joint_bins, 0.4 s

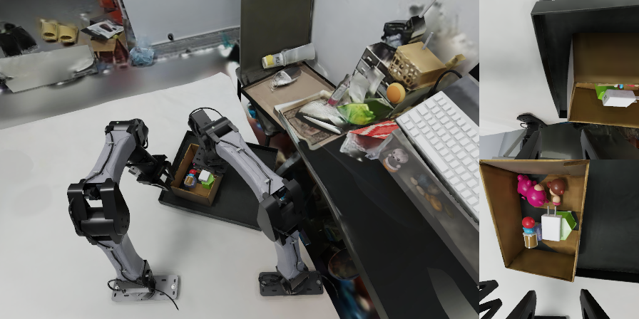R joints 36 113 111 -77 -5 54, 330 25 179, 10 19 -98, -30 -93 -21, 45. L joints 1 108 92 -87 27 -65, 304 164 141, -20 -45 -87, 93 -36 -3, 39. Camera -85 -50 945, 51 -3 -86, -3 -100 2

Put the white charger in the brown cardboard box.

128 129 129 127 127 128 121 128 128 129 128 127 127 110
